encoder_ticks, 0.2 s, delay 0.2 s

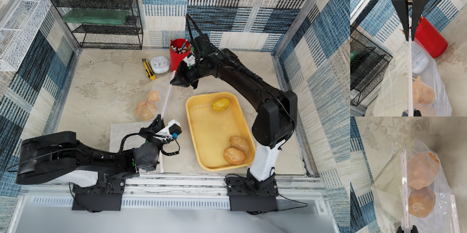R joints 30 111 101 -47 -32 53, 372 19 202, 12 69 -72, -18 -69 -70, 7. L joints -76 80 18 57 -67 42, 217 70 183, 99 -15 -5, -14 -68 -72, 2. Camera -108 20 832, 46 -1 -89, 1 -100 2
2395,3310,3192,1516,1684,2651,7,1181,2958,2250,2702,1280,2526,2

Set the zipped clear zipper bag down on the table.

2349,3418,3339,1455,1669,2599,0,1181,2952,2241,2711,1295,2524,0
